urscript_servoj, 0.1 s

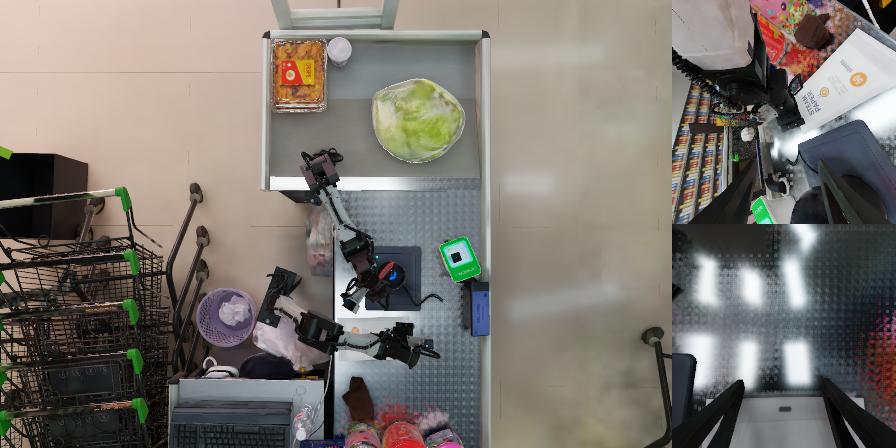R joints 0 122 80 -17 -12 -19, 506 -195 14, 51 21 -84, 38 -93 0, 79. L joints -45 89 65 -7 1 66, 335 -103 189, 60 -61 -52, -63 4 -78, 62. Camera 159 61 1976, -3 2 -100, 94 35 -2
servoj([0.0049, 2.1277, 1.3956, -0.2935, -0.2093, -0.3266]) # right
rq_move(40) # right
servoj([-0.7808, 1.5616, 1.1363, -0.1190, 0.0103, 1.1461]) # left
rq_move(87) # left

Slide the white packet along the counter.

servoj([-0.0440, 2.0054, 1.1903, -0.3208, -0.2344, -0.4527]) # right
rq_move(39) # right
servoj([-0.9054, 1.5873, 0.9457, 0.2661, -0.0209, 1.3057]) # left
rq_move(102) # left
